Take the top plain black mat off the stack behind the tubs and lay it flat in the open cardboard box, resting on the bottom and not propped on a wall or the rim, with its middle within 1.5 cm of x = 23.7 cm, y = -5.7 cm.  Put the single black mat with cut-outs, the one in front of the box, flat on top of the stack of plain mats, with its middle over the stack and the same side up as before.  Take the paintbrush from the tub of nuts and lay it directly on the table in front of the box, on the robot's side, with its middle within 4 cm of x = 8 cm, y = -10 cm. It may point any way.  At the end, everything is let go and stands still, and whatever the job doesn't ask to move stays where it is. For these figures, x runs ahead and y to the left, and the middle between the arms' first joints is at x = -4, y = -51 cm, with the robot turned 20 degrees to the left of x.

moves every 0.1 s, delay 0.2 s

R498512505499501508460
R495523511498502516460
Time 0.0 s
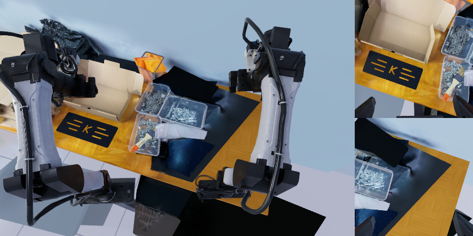C561 R558633354500588547600499503092 L422636349501589545600498502092

R492532515497502523476
R488534517497503527494
R486533517498503529500
R484531516498503530500
R484531516498503530500
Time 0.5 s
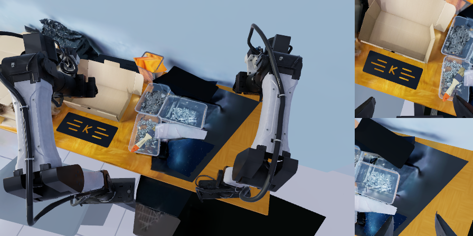C561 R558645359485589543598517499047 L422636349501589545600498502092

R484530517499503530500
R484529516499504531500
R485528515498504531500
R485527515498504531500
R485527516498504531500
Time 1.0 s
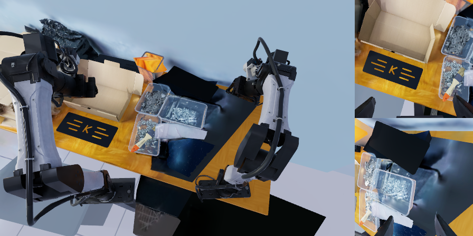C561 R554660366458581542587548493047 L422636349501589545600498502092

R485527516498504532500
R486526515497504532500
R487523513497504531500
R489518512498503527500
R490512510499503524500
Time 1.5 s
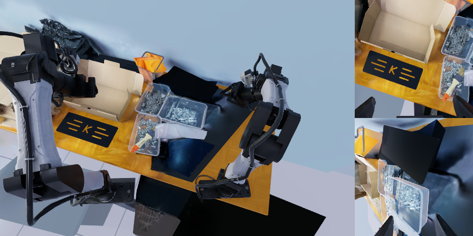C561 R551675373436564541566574487047 L422636349501589545600498502092

R493504506500502518500
R494502504499502516500
R496503505500502514500
R496506505500502513500
R497506503499502512500
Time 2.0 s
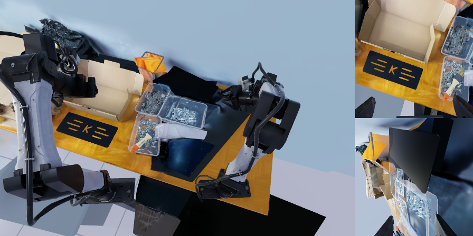C561 R548681376425551542548586483047 L422636349501589545600498502092

R497504503499502512500
R498504503499502511500
R498504503499502511500
R498503502499502510500
R498500501499502508500
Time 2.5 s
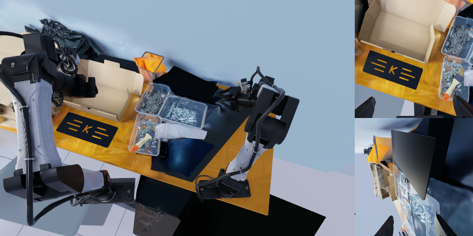C561 R548684378421544542540590482047 L422636349501589545600498502092

R499499500500501507500
R499498499500501506500
R499498499500501505500
R500498499500501505500
R500498500500500504500
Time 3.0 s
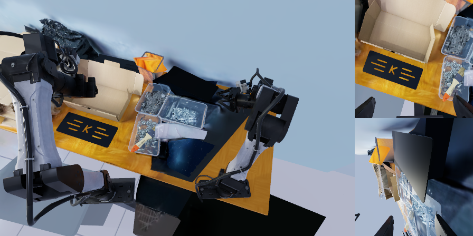C561 R547685379420541543536591481047 L422636349501589545600498502092

R500498500501500504500
R500497500501500504500
R501497501501500504500
R501497501502500504500
R501496501502500503500
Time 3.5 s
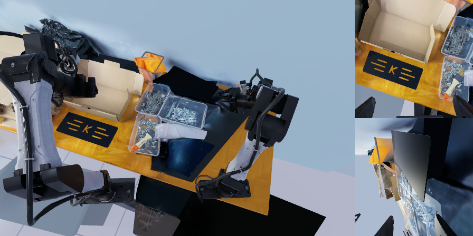C561 R547686378419541543535591480047 L422636349501589545600498502092

R501495501502500503500
R501495501502501503500
R495507505502501503500
R489517508502501503500
R487517504498500505500
R481516502495500506500
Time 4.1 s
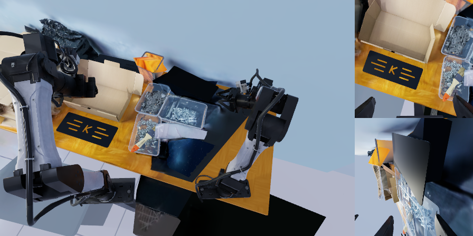C561 R547687379420541544536591482047 L422636349501589545600498502092

R481512505497500505500
R481510504496500505500
R485509501494500505500
R487507501494500505500
R488505502496500503500
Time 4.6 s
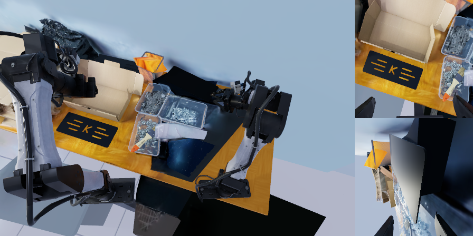C561 R542692383420539546535592484047 L422636349501589545600498502092

R487504502497500503500
R487503501497500503500
R488503501496500503500
R488502501497500503500
R490502501498500502500
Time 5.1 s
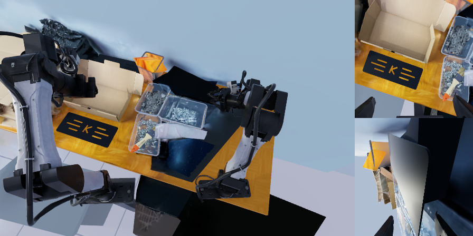C561 R539693385420538545534592483047 L422636349501589545600498502092

R493502499497500502500
R495502498497500502500
R496501498
R496501498
R496501498
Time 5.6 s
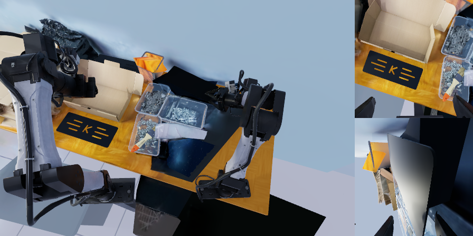C561 R537694386420538545533592481047 L422636349501589545600498502092

R496501498
R496501498
R496501498
R497500499
hold
hold
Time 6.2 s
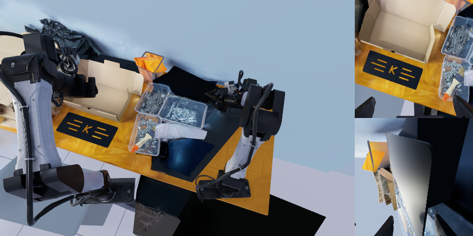C561 R536694385419539545533592480047 L422636349501589545600498502092

hold
R499494500502499503460
R498489500503499506460
R498485499504499508478
R499485498503500508492
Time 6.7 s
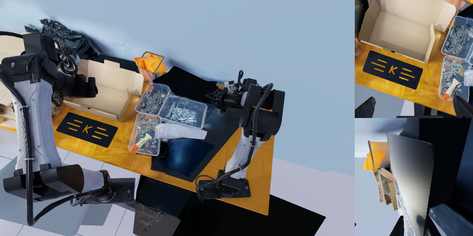C561 R536693386419537545532593481015 L422636349501589545600498502092

R501486497501501507494
R502487497500502506500
R504480494500503505500
R505473491499503505500
R503461485499502503498
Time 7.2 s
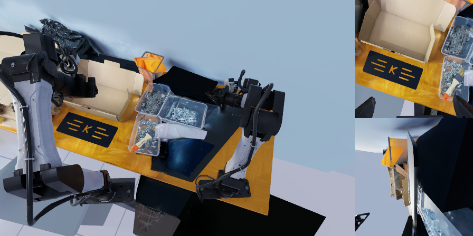C561 R534687386414524545521597489003 L422636349501589545600498502092

R504451481
R499443476503502498499
R495438474506503496499
R491438472506503494499
R489442471503504495499
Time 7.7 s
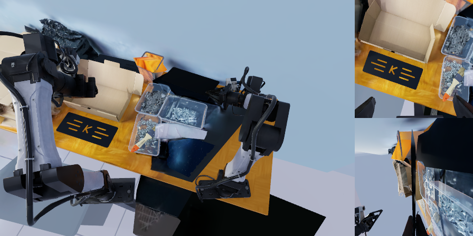C561 R533673378414524545517597482002 L422636349501589545600498502092

R494462482502503496499
R497480492502502497499
R501494499
R501495500
R501494500
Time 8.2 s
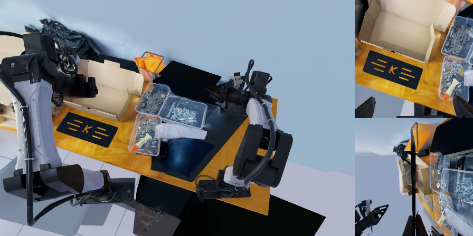C561 R530657370417526549521597484002 L422636349501589545600498502092

R500494500
R500494500
R500493499
R500493499
R500493499
R500493499
R500493499
R500493500
R500493500
R501495500
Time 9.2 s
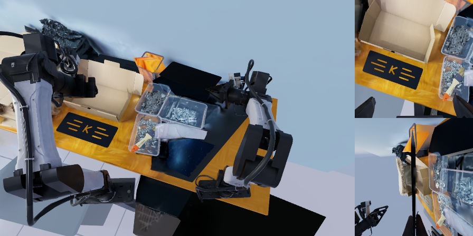C561 R530657370417527549521596483002 L422636349501589545600498502092

R500495501
R500495501
R487491495502499499499 L496507497501497496500
R474487489502497499499 L491514494501493493500
R465485483500496500499 L489518491502491489500
R476492488 L495509493504494491500
R476496490496500500499 L497508493505494490500
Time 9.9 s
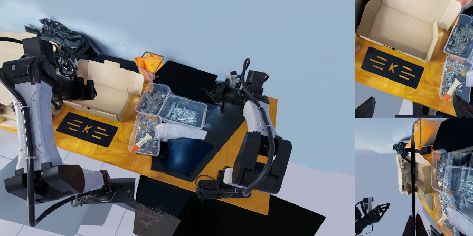C561 R524654367416526547523596487002 L419640348502590543600495507092

R472497490496500500499 L496510494505493489500
R465494487497499499499 L493515492505491487500
R477496491497501500499 L497509495505493489500
R477499496496501500499 L498508494505494489500
R472502500496501499499 L496509495506493489500
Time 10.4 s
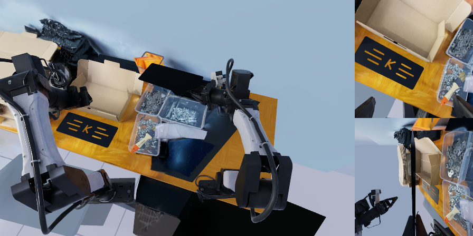C561 R510649361413526541524596489002 L414647344507589545597484518092

R463502499496500499499 L494514493505491487500
R476503501496502499499 L498509496505494490500
R476506505496503499499 L498508496505494490500
R471507509497503498499 L496509495506493489500
R463509509496501498499 L493513493506491487500
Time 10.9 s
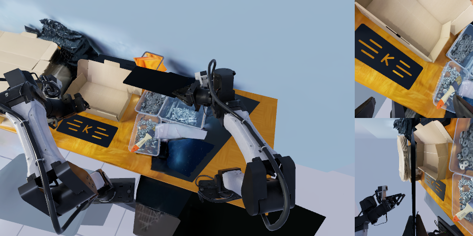C561 R497648358411527537525596489002 L411654341512587548591472529092

R476509511496502498499 L497508497506494490500
R475503515499503499499 L497507498506494490500
R470497518501502500499 L495509497507493490500
R461497518 L492514494506491488500
R473499516500502499499 L496508497505494491500
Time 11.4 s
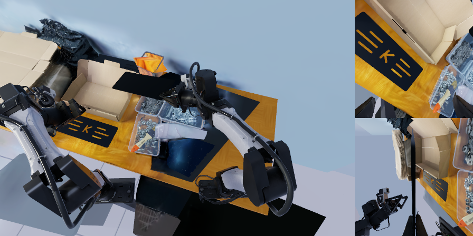C561 R484652358410530532527595486002 L407660339517584552583460539092

R473499517 L496507498506494491500
R469498519502502499499 L494511498506493490500
R460499520502500500499 L491516495505491487500
R472499517 L495511498505494490500
R472499517501502500499 L494511499505494490500
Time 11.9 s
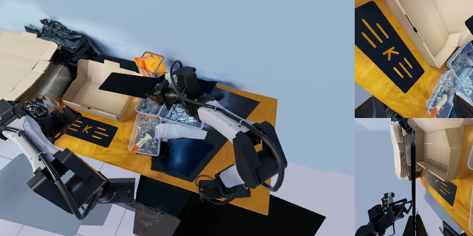C561 R469653361410532529529595486002 L403666335519580556572450547092

R467497518501502500499 L493512498506493490500
R458498519502500500499 L490517496506492487500
R470499516 L494511498505494490500
R471501516502501500499 L494511499506495491500
R467501517502501500499 L492511498507493491500
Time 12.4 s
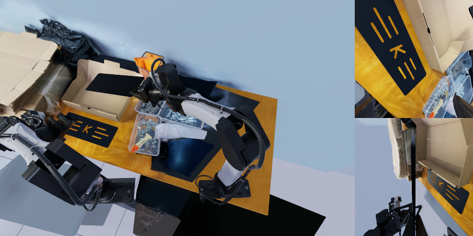C561 R455655364409533525530594486002 L399673332523577560558440555092

R458503518502500500499 L489517495506491488500
R470503515 L494511498505494491500
R474511514 L493511498506494492500
R474517515501502500499 L491512497507493491500
R471524514 L489515496506492489500
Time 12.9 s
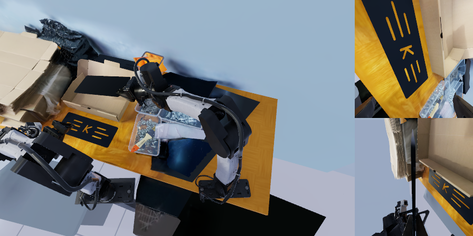C561 R442658366408534521532594487002 L395680330525572564544432559092

R478520511 L493510498506494492500
R486518510500502499499 L494507500506495494500
R490513512502503500499 L494506500506495495500
R491513512502503500499 L494507499505495494500
R491515509502502499499 L496505499505496494500
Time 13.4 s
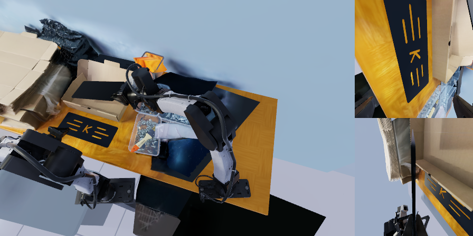C561 R434667368409536520533593485002 L391686327526568568531427561092

R492514508 L496504500505496495500
R493511508 L496503501505497497500
R494510508 L497502501505497497500
R494511508 L497502501505497497500
R495513507 L497502501504497497500
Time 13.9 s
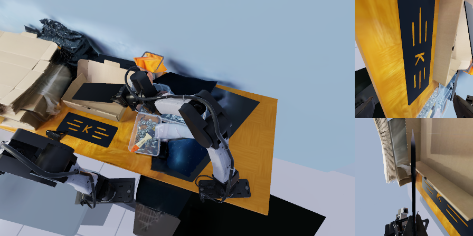C561 R432672368409536520534593486002 L389689326526566571523425562092

R495513507501502499499 L497502501504497497500
R496511507 L498500502504498497500
R497508506 L499499502504498498500
R497506507 L499498502504498499500
R497505507 L499498502504498499500
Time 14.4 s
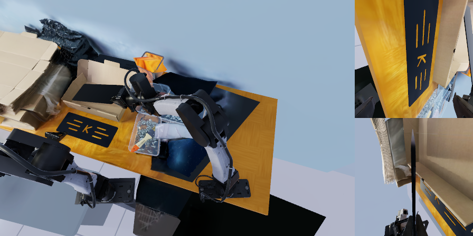C561 R431675369409536520534593486002 L388690326526565571520424562092

R498504507 L499497502504499499500
R498505507 L500497502504499499500
R498505506 L499497502504499499500
R498505506 L499497502504499499500
R498505506 L499497503504499499500
R498505506 L500497503504499499500
R498505506 L500497502504499499500
R498505506 L500497502504499499500
R498502504 L500498502503499499500
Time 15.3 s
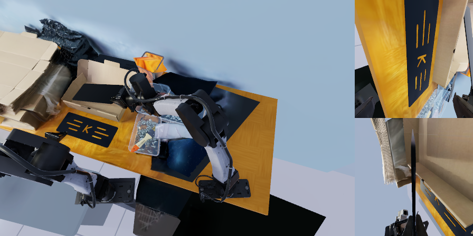C561 R431675369409536521534593486002 L388690326526565572520424561092

R498498503 L500498502503499499500
R498495503 L500498502503499499500
R498495503 L500498502503499499500
R498495503 L500498502503499499500
R498495502 L500498502503499499500
R498495502 L499498502
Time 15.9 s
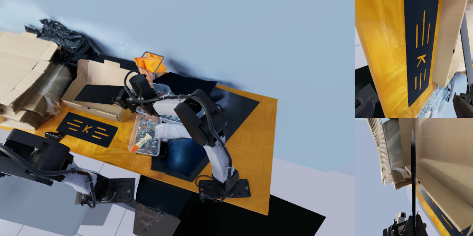C561 R431677370410537522535593485002 L388690326526564572520423561092

R498496502
R498496502
R498496502
R499497502
R499497501
